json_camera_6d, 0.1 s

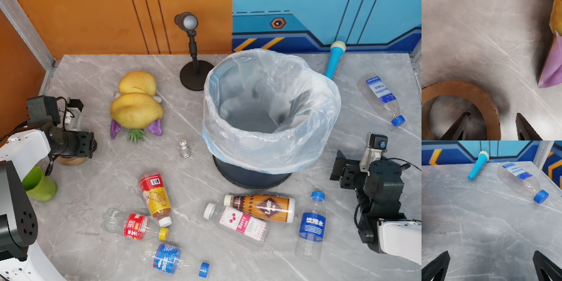R 364 40 855, 16 -56 81, 99 11 -12, 93. L -346 13 959, 9 6 99, 99 6 -9, 53. Camera 854, -5 -48 -88
{"right": {"position": [0.364, 0.040, 0.855], "rotation": [0.021, -0.818, -0.575, 0.987, 0.110, -0.120], "gripper": 0.093}, "left": {"position": [-0.346, 0.013, 0.959], "rotation": [0.065, -0.996, 0.056, 0.994, 0.060, -0.094], "gripper": 0.053}}

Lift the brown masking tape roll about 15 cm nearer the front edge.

{"right": {"position": [0.364, 0.040, 0.855], "rotation": [0.021, -0.817, -0.576, 0.987, 0.110, -0.120], "gripper": 0.093}, "left": {"position": [-0.346, 0.008, 0.948], "rotation": [0.063, -0.996, 0.056, 0.993, 0.057, -0.102], "gripper": 0.053}}
